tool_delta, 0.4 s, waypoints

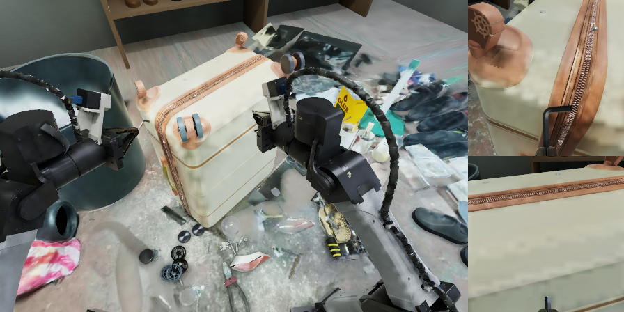R 55 383 430, -50 22 84, 86 2 51, 3. L -221 379 372, 47 30 83, 88 -13 -45, 3. Camera 872, 0 78 63, 100 0 0

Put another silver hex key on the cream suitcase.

R573481499506518497497 L566504506493516516497
